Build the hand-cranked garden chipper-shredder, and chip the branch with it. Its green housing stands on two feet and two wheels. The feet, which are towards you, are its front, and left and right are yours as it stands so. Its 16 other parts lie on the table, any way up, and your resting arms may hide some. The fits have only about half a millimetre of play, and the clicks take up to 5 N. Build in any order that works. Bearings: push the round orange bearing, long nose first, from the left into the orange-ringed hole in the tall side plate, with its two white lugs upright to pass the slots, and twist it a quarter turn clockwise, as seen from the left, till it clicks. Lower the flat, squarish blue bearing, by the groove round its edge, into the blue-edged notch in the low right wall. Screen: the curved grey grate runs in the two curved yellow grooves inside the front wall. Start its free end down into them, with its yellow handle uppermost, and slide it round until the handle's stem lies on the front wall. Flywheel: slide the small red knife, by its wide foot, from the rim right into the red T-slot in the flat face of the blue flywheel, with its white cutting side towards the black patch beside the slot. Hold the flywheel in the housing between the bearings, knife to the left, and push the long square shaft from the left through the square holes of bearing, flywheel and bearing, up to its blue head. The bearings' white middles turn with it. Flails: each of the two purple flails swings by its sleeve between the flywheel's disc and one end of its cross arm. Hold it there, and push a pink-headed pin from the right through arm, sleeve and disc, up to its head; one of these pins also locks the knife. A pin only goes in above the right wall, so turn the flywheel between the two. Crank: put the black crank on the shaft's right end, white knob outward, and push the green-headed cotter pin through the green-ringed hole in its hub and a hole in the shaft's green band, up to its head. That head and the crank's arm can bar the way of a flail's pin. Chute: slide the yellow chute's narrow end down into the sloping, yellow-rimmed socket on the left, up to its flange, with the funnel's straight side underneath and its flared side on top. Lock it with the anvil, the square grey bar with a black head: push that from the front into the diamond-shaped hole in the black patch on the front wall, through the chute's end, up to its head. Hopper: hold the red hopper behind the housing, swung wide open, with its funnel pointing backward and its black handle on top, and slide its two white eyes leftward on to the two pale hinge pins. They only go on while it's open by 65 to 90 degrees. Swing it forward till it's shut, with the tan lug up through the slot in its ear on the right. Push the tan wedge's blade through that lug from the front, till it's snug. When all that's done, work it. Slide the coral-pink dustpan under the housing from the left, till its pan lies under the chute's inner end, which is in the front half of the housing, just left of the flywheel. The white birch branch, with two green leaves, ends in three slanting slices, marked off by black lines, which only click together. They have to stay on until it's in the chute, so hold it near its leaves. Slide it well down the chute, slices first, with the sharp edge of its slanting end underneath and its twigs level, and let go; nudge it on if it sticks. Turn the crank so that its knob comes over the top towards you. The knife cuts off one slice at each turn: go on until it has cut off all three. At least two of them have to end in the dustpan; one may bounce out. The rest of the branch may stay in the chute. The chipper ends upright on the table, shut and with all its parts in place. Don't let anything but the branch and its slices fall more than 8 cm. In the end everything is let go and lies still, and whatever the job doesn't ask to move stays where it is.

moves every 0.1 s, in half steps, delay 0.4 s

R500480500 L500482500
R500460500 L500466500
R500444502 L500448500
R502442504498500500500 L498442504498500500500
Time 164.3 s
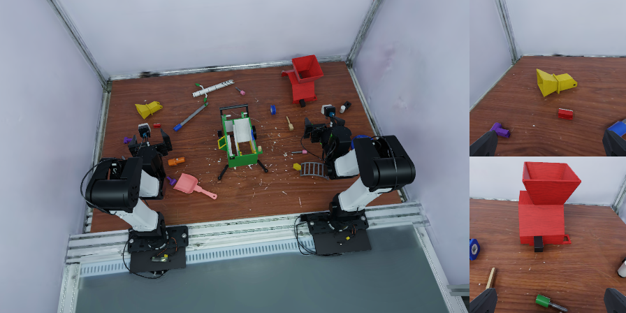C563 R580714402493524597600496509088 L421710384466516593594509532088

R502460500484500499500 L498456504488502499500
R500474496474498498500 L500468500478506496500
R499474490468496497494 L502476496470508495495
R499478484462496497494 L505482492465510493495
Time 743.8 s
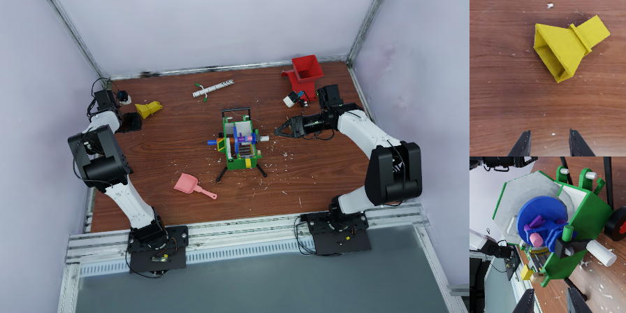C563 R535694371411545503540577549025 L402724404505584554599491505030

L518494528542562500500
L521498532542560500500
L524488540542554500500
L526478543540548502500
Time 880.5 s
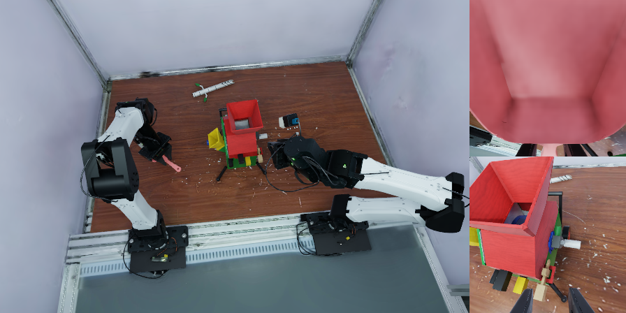C563 R530681355458553574591522535028 L438720359523596482559501581020

L486526523508508503490
L491526515506504503490
L491526509
L491524507
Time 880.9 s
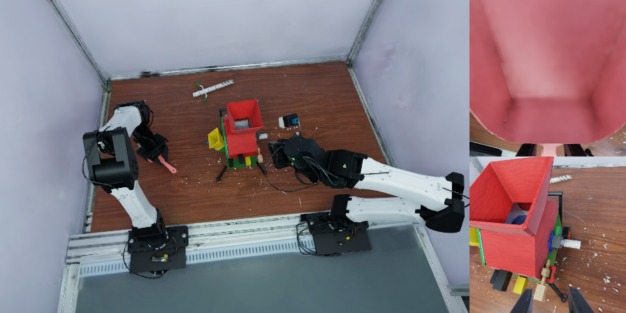C563 R530681355458553574591522535028 L434727362522596480565501576020

L491524507
L491522507
L491522505
L493520505
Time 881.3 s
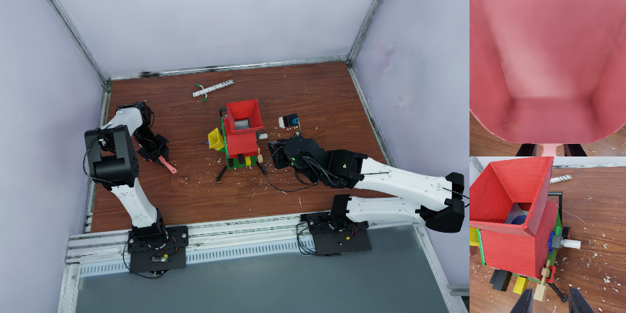C563 R530681355458553574591522535028 L434731363521596481566500575020

L493514505
L491508505
L491504505
L494504503
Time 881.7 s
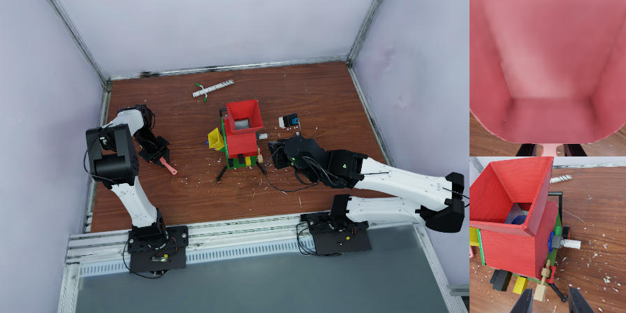C563 R530681355458553574591522535028 L434734363521596482567500575020

L494504503
L494504503
L494504503
L496502502
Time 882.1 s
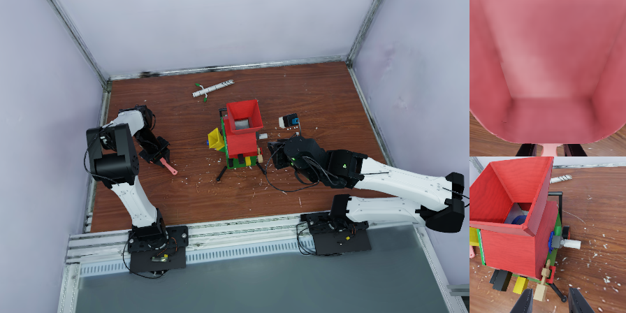C563 R530681355458553574591522535028 L433735363521596482567499575020

L496502502
hold
L498500502500500500514
L500500502500500500513
L500500502500500500511
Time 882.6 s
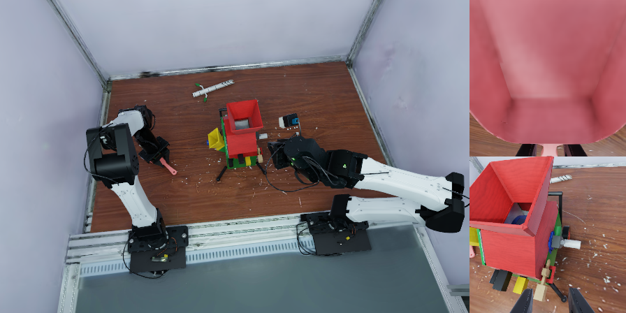C563 R530681355458553574591522535028 L433735363520596482566500575020

L502494504
L502494504
L502494504
L502494504
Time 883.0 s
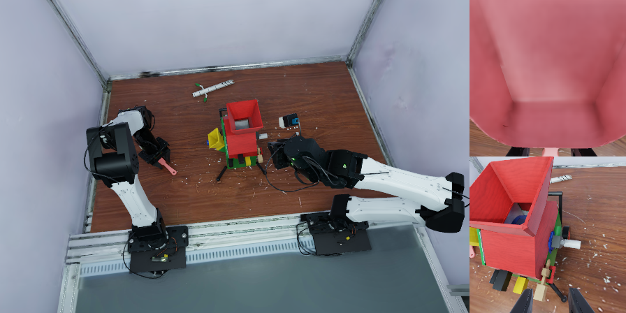C563 R530681355458553574591522535028 L432736363520596481566501575032

L502494504
L502494504
L502494504
L500494502
L500494502
L500496500
L500496500
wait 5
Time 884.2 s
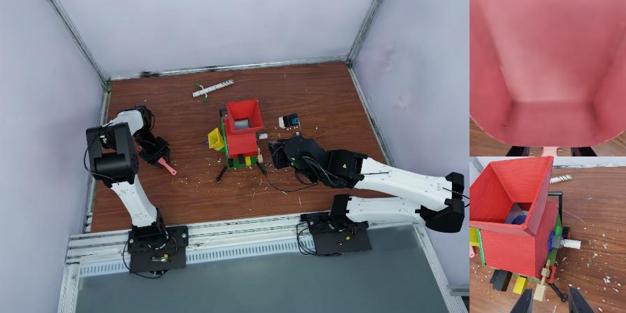C563 R530681355458553574591522535028 L432735364520596482566500575032

L496478504
L491454507
L489434509504500504500
L489426505507502509500
L493410491514500519500
L497398486519500530500
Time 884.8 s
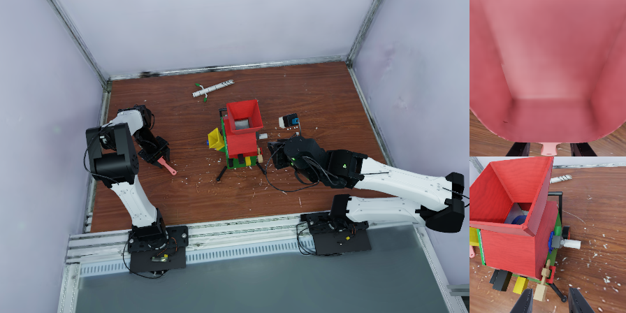C563 R530681355458553574591522535028 L432733365520596483566500575032

L506386478525498536500
L514382477528496541500
L519396470528494541500
L519412466526490543500
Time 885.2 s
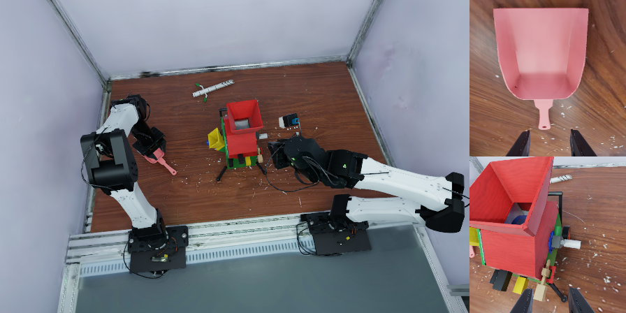C563 R530681355458553574591522535028 L431719366513599493567497574032

L522440462526488543505
L522460462528486543505
L522496462530484545500
L519522464532484545500
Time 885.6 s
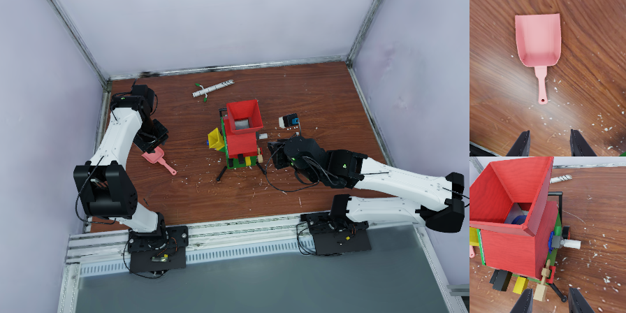C563 R530681355458553574591522535028 L436700363494599512570495571032

L514550473536482545500
L511562487542482544500
L502546502537482532500
L499548514540482528500
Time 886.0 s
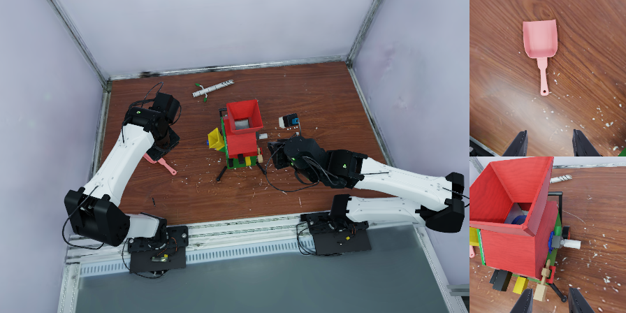C563 R530681355458553574591522535028 L443696354475593526572500569036

L496554518540484526500
L499566512536488527500
L497574516535492529505
L492570525538492528505
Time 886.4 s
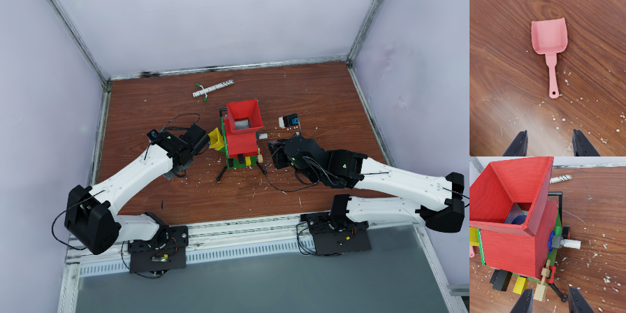C563 R530681355458553574591522535028 L446705350459583538570502572036

L490568527538494528500
L494542526530496519500
L491528529529496515500
L487520531529498515500
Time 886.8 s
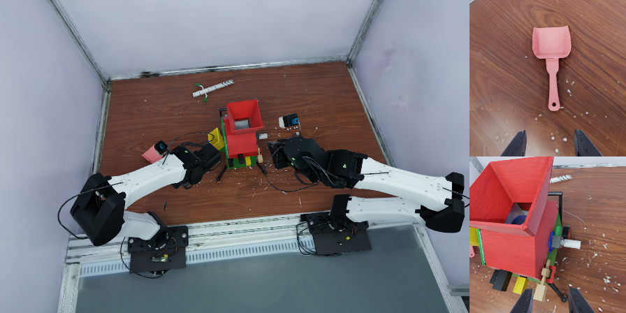C563 R530681355458553574591522535028 L446717349446571546568504573041

L478526524524498518500
L478526520518498520500
L480518520517498516500
L482512518515498513500
